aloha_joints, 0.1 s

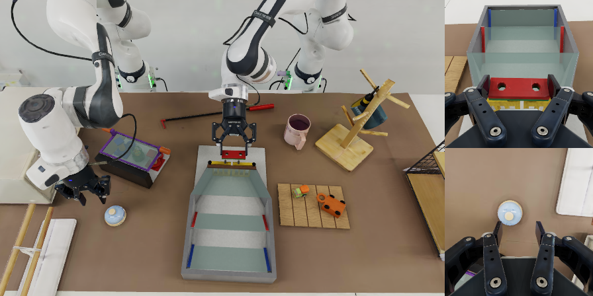R joints 7 24 -7 -91 4 125 -5, 713 -365 134, 14 1 -99, 10 -100 0, 51. L joints -48 8 3 -126 102 146 -126, 558 40 140, 87 -2 -50, -3 -100 -2, 76. Camera 1060 -9 886, -58 1 -82, 1 100 1
[-0.844, 0.138, 0.051, -2.196, 1.789, 2.540, -2.202, 0.86, 0.124, 0.417, -0.116, -1.589, 0.073, 2.175, -0.090, 0.58]

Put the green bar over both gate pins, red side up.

[-0.842, 0.156, 0.052, -2.190, 1.840, 2.550, -2.261, 0.41, 0.124, 0.417, -0.116, -1.589, 0.073, 2.175, -0.090, 0.58]
